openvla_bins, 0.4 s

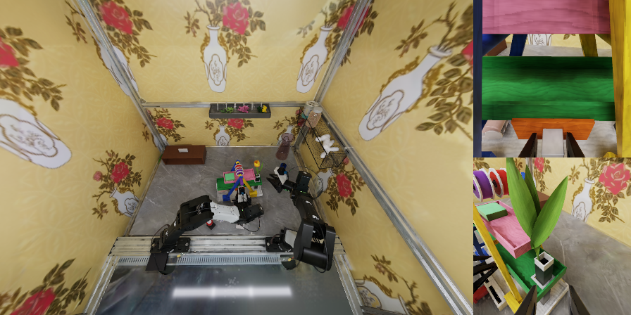R 195 116 817, -75 -31 59, 63 -63 46, 30. L 23 214 877, -14 -60 79, 99 -12 8, 27. Camera 893, -1 -65 -76

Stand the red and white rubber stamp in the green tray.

128 128 128 128 128 128 82 130 141 111 126 128 127 75
